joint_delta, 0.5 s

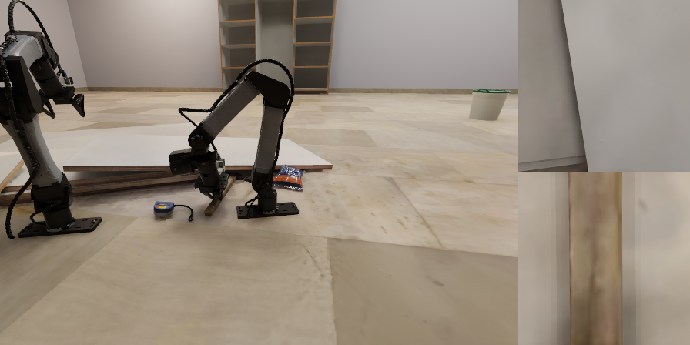R joints 85 81 38 -54 23 105, 81 -147 25, 39 -15 -91, -31 -95 2, 21. L joints 13 77 98 -85 6 11, 272 354 296, 45 0 -89, 1 -100 1, 93. Camera -738 -174 430, 92 -14 -36, -15 -99 -1

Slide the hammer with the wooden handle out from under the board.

R539527523492480568479
